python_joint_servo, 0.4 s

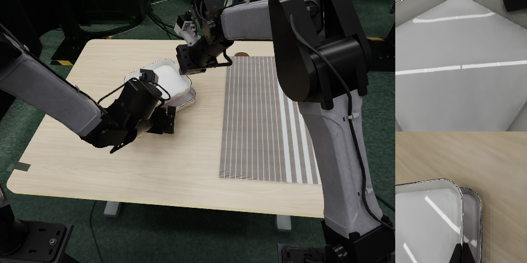R joints 30 130 101 -26 -20 3, 458 29 76, 28 58 -77, 60 -73 -33, 2. L joints -44 108 39 26 -30 -26, 352 92 22, 80 -8 -59, -10 -99 -1, 92. Camera -127 -99 567, 61 11 -79, 11 -99 -5
right.servo_j([0.525, 2.267, 1.771, -0.460, -0.357, 0.055])
right.gripper.move(0.002)
left.servo_j([-0.775, 1.885, 0.679, 0.454, -0.526, -0.448])
left.gripper.move(0.092)

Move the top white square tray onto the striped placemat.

right.servo_j([0.516, 2.236, 1.768, -0.478, -0.353, 0.052])
right.gripper.move(0.000)
left.servo_j([-0.779, 1.878, 0.670, 0.458, -0.533, -0.452])
